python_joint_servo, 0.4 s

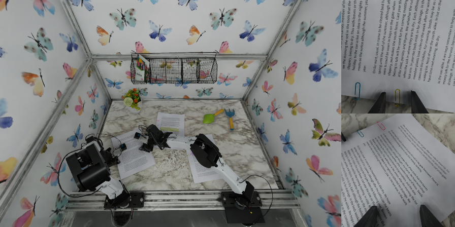R joints 56 148 112 -8 -19 -18, 318 255 15, 12 75 -65, 99 -15 2, 60. L joints 35 92 43 -43 19 93, 214 396 15, 17 -27 -95, -84 -54 1, 34. Camera -123 67 890, 63 -1 -78, -1 -100 0
right.servo_j([0.969, 2.577, 1.952, -0.145, -0.328, -0.322])
right.gripper.move(0.060)
left.servo_j([0.615, 1.607, 0.757, -0.751, 0.328, 1.621])
left.gripper.move(0.034)

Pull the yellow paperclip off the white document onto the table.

right.servo_j([0.966, 2.604, 1.926, -0.148, -0.317, -0.323])
right.gripper.move(0.059)
left.servo_j([0.619, 1.641, 0.787, -0.775, 0.348, 1.623])
left.gripper.move(0.002)
